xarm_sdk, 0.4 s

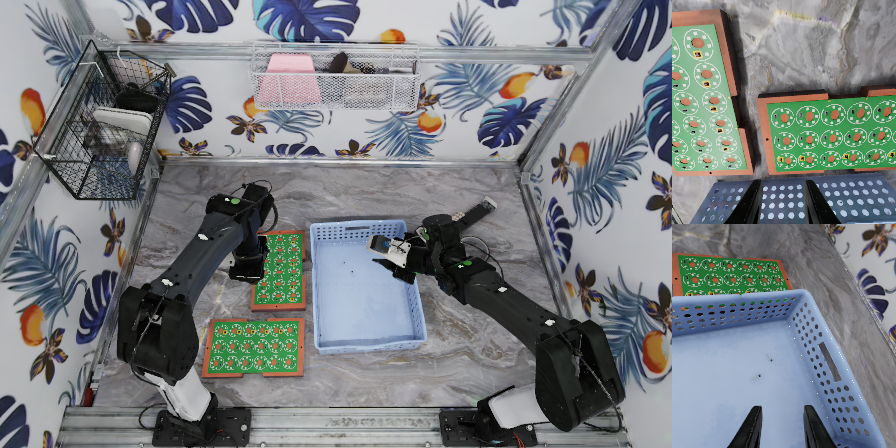R 346 -79 158, 45 68 -58, 89 -30 34, 29. L 301 211 142, -1 0 -100, 100 -4 -1, 29. Camera -110 43 981, 55 -2 -84, 0 -100 2
right.set_servo_cartesian([346.3, -78.5, 157.8, 149.9, -47.7, 94.8])
right.set_gripper_position(263)
left.set_servo_cartesian([300.8, 210.6, 142.0, -179.2, 0.0, 87.5])
left.set_gripper_position(264)

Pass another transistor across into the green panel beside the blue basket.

finish()
